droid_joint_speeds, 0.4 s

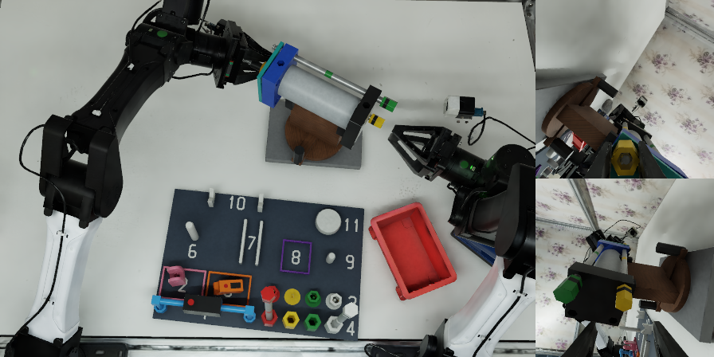R joints -17 119 35 82 -78 79, 375 -250 120, 50 87 1, 15 -8 -98, 48. L joints -19 148 127 -31 62 -75, 508 -28 125, 0 -93 -36, 52 -31 80, 21. Camera -23 -23 990, 34 0 -94, 1 -100 1

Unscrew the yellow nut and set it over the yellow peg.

[0.10, 0.01, 0.03, -0.02, 0.10, 0.01, 0.47, 0.00, 0.00, 0.00, 0.00, 0.00, 0.00, 1.00]
